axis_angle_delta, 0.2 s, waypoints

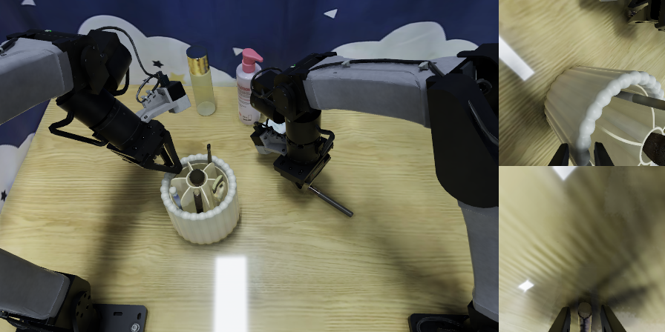R 273 -57 14, -10 -13 -99, 80 -60 0, 28. L 240 182 117, -8 -54 -84, -51 -70 50, 24. Camera -73 36 616, 53 2 -85, 3 -100 -1

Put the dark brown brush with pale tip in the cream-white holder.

right position: 0.0 -0.1 -0.4; rotation: -0.84 0.55 -0.01 0.7; gripper: 2.9
left position: -0.1 0.2 -0.1; rotation: 0.81 0.58 0.11 0.9; gripper: 2.0
